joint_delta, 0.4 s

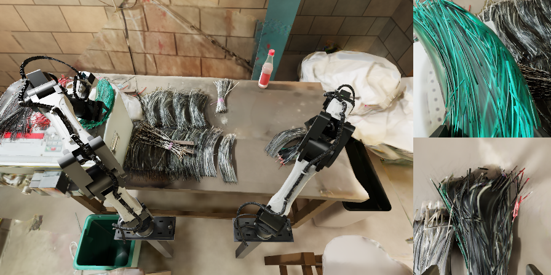R joints -35 125 102 -58 0 26, 375 -474 69, 13 -10 -99, -87 -49 -7, 73. L joints 41 94 96 -66 34 50, 343 384 266, 63 -19 -75, -29 -96 0, 70. Camera -187 -4 877, 56 0 -83, 1 -100 1

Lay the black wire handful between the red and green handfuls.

R489592546445472455499 L502502499503497497502
